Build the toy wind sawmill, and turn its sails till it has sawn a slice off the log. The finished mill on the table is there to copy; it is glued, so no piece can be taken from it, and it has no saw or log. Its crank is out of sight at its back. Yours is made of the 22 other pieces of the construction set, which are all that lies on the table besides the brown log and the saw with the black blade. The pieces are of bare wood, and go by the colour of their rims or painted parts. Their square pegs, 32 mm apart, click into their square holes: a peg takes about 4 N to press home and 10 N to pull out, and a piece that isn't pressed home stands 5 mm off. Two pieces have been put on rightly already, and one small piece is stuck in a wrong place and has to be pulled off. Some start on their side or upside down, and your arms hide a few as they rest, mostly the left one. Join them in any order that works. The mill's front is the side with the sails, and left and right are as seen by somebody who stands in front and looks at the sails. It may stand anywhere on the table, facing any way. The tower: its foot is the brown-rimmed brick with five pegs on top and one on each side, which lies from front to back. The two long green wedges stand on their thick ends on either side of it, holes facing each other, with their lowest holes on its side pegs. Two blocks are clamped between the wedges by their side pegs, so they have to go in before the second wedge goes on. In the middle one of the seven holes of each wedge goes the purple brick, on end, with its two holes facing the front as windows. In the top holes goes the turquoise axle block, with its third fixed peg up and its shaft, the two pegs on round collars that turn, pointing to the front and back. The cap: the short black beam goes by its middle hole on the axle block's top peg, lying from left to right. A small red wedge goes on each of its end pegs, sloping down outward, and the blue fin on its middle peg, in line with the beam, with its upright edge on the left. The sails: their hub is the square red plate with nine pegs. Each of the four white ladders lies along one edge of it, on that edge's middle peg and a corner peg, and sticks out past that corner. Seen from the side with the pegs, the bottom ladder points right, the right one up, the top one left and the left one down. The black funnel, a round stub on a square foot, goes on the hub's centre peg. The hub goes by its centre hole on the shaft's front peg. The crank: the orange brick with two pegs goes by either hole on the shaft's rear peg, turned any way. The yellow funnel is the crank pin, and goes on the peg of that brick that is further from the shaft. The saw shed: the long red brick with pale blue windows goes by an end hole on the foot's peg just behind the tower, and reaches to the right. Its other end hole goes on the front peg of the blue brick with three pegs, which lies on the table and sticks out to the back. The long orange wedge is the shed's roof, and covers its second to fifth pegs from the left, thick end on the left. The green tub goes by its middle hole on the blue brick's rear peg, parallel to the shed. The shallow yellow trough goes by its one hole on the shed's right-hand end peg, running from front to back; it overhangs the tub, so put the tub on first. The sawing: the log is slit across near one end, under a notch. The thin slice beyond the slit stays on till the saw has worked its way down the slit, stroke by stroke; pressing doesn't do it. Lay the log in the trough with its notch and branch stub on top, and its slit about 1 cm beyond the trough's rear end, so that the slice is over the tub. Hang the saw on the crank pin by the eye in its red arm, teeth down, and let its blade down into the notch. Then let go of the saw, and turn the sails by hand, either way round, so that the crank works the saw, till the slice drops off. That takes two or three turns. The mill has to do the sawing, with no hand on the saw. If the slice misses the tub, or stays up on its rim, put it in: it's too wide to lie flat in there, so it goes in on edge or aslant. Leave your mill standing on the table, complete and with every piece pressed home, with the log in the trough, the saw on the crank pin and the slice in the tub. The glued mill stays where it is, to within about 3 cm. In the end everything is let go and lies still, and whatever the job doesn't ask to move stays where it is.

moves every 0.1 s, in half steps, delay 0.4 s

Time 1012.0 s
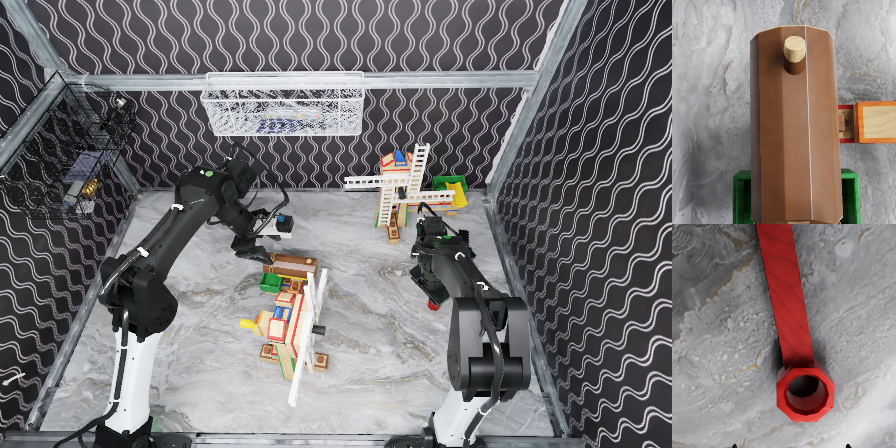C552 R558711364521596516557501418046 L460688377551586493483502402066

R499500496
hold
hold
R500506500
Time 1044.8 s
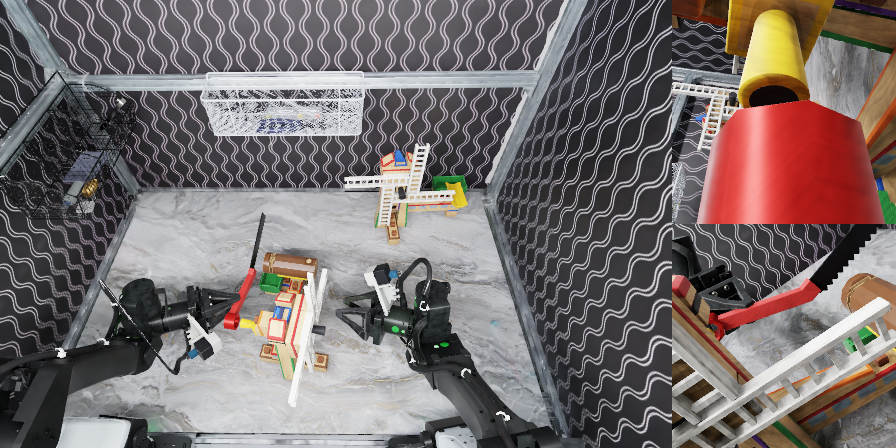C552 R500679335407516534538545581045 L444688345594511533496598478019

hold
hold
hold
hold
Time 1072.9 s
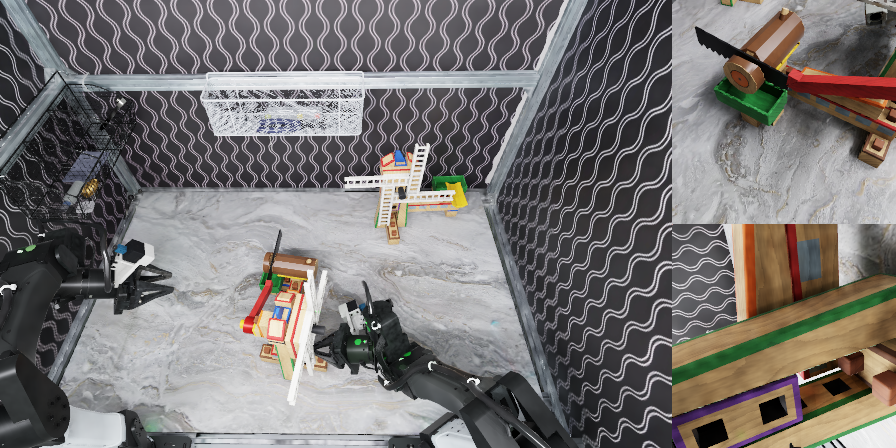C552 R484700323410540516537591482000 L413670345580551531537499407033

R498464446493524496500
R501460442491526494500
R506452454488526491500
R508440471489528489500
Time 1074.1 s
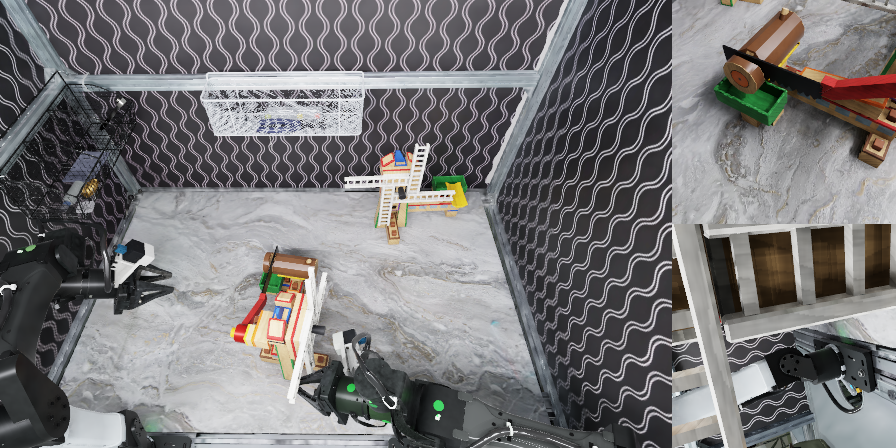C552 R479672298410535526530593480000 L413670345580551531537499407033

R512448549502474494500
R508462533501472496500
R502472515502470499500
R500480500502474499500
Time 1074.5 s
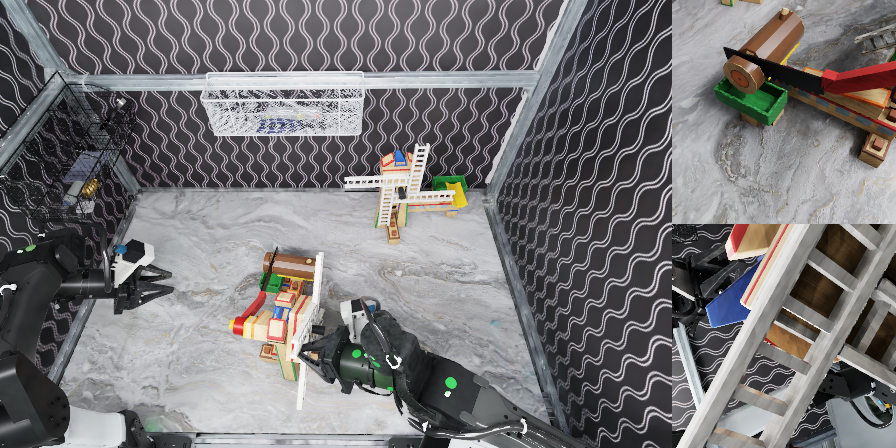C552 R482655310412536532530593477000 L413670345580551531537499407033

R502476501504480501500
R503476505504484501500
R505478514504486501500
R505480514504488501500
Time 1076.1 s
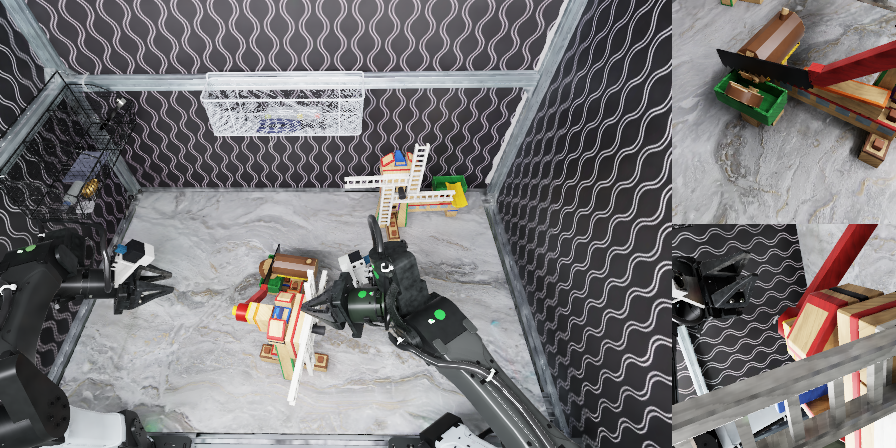C552 R484650325410539517536591480000 L413670345580551531537499407033

hold
hold
hold
hold
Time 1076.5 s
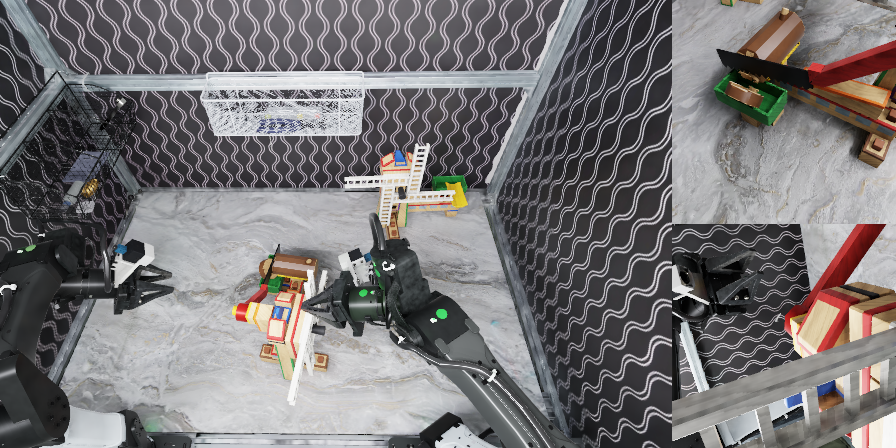C552 R484649325409538516535592482000 L413670345580551531537499407033

hold
hold
R500500492
R503500482500502500500
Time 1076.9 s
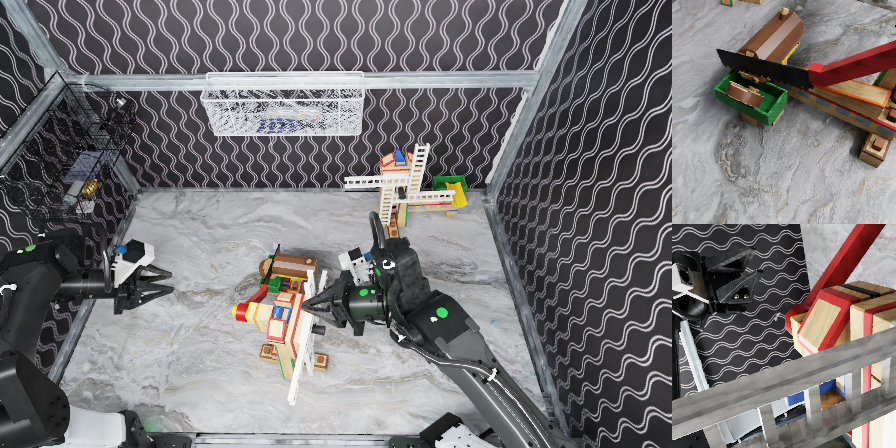C552 R484649324409539516536592482000 L413670345580551531537499407033

R511502474500504500500
R520504470500506500500
R531512471496506499500
R536524474493506496500
R538530481491506495500
R540532484492504498500
R545538479495504505540
R545544473497504510540
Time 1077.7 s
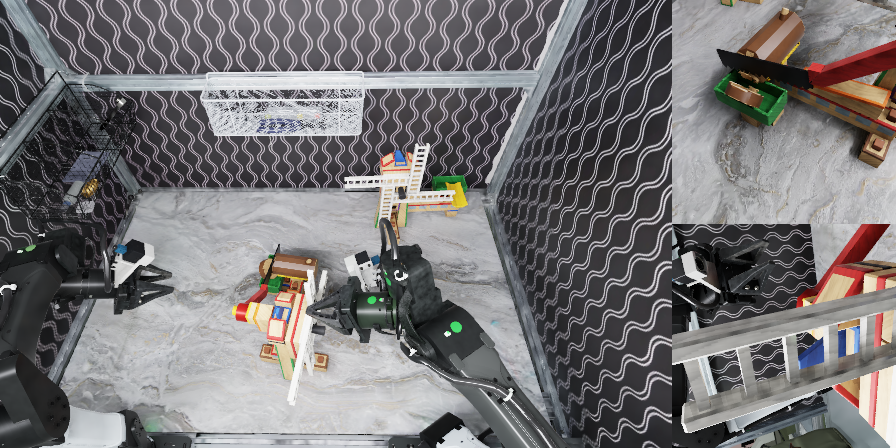C552 R487645320409536518534593485000 L413670345580551531537499407033

R532538473498502508533
R523530475502500509509
R517524482504500509505
R518534488502502509500
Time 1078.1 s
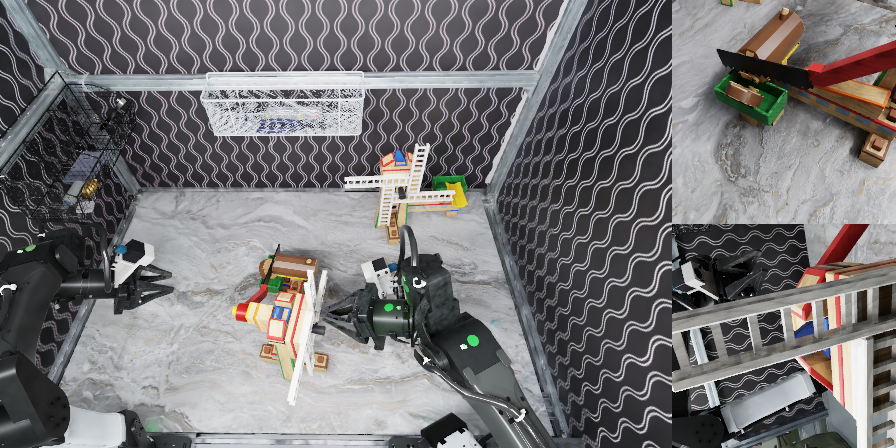C552 R494648319409535523532593482026 L413670345580551531537499407033

R513530489502502509500
R506518491504500507500
R506516493502500507500
R506516493502500507500
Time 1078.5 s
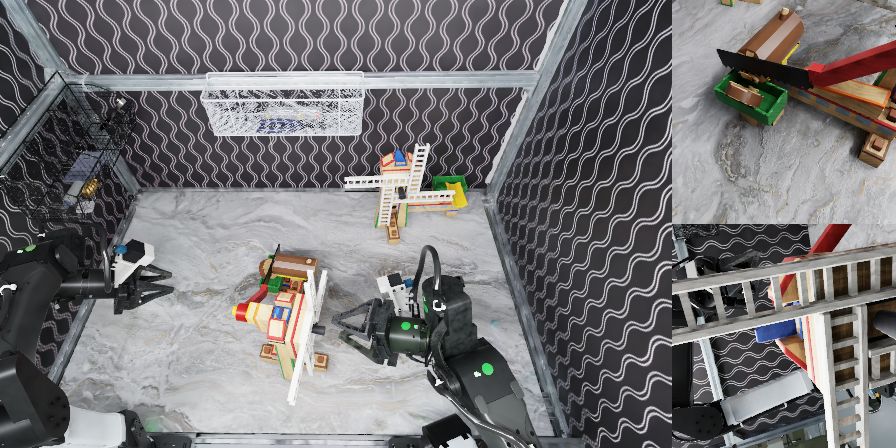C552 R499651315408531526527595483046 L413670345580551531537499407033

R508520494500502506500
R508522492500502506500
R507520496500502506500
R503516497
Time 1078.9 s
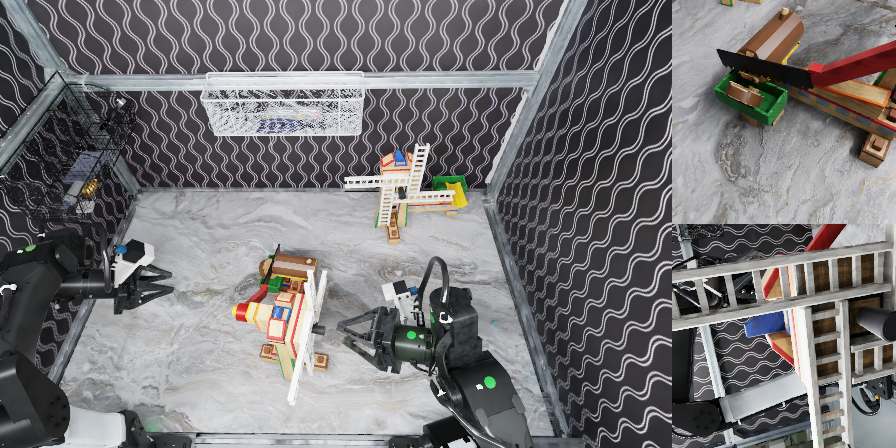C552 R501653314408527528524596485046 L413670345580551531537499407033

R501512498
R498510499
R498510499
R498510499
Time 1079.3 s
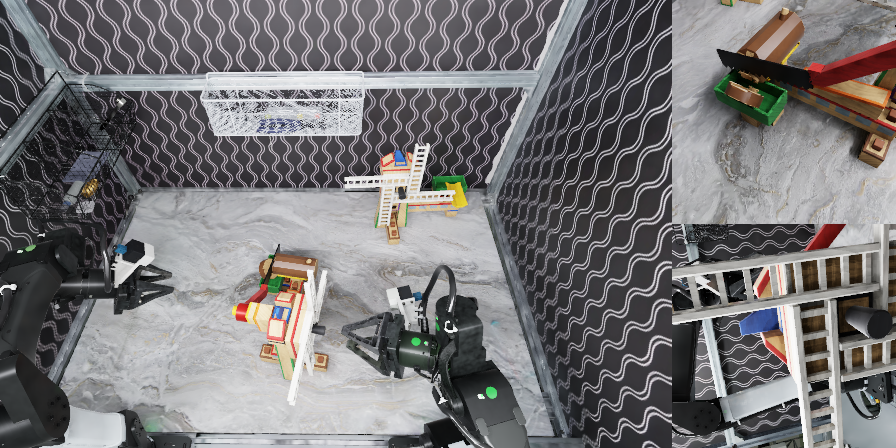C552 R503655313408525529522597486046 L413670345580551531537499407033

R500510500
R500504500
hold
hold
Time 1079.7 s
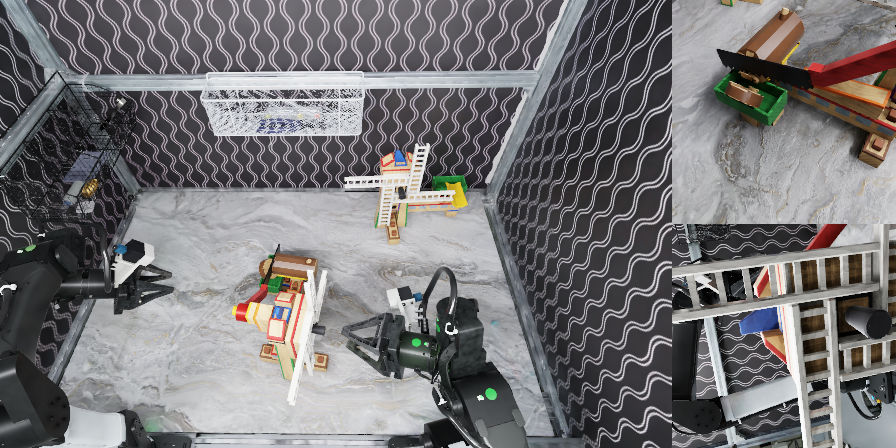C552 R503656313407524529521597486046 L413670345580551531537499407033

hold
hold
hold
hold
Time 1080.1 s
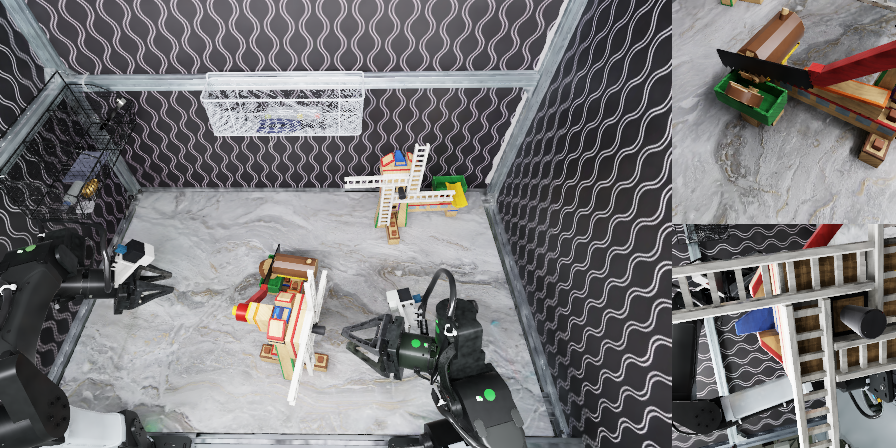C552 R503656313407524529520597485046 L413670345580551531537499407033

hold
hold
hold
hold
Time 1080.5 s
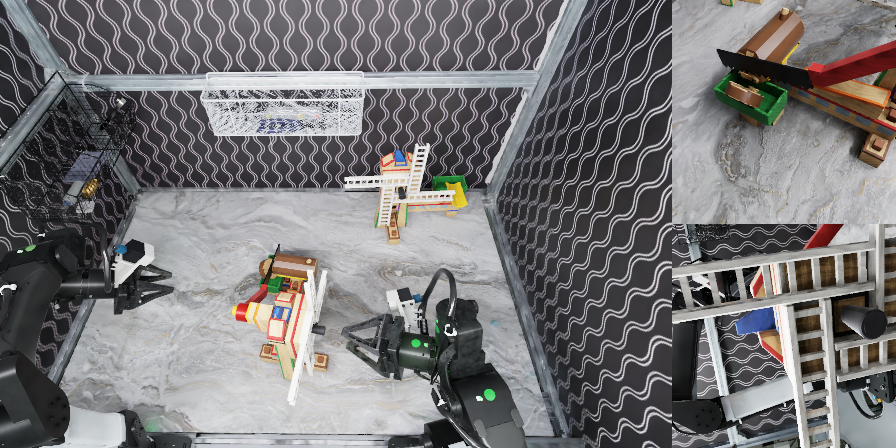C552 R503656313407524529520597485046 L413670345580551531537499407033

hold
hold
hold
hold
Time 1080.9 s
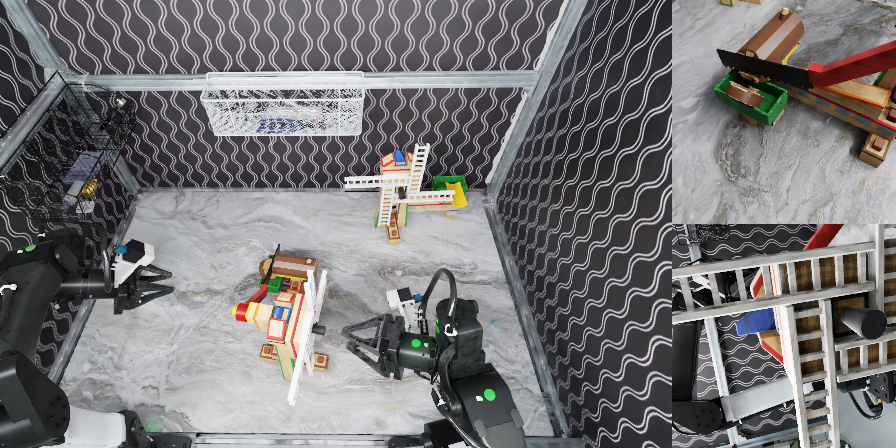C552 R503656313407524529520597485046 L413670345580551531537499407033

hold
hold
hold
hold
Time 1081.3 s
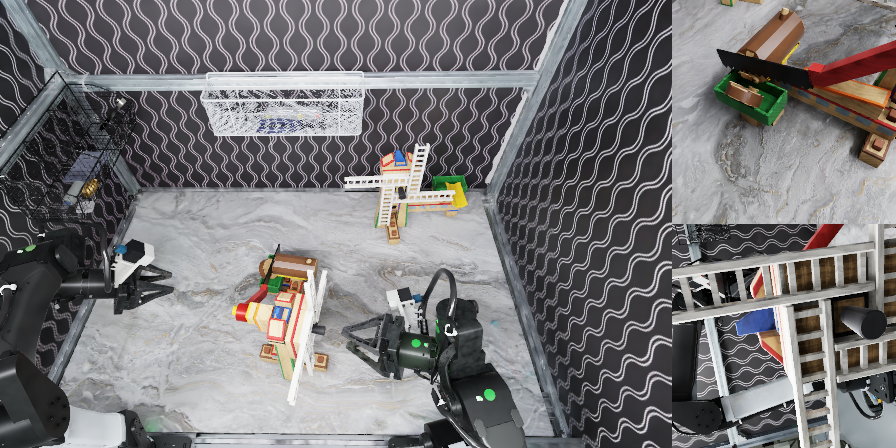C552 R503656313407524529520597485046 L413670345580551531537499407033

done
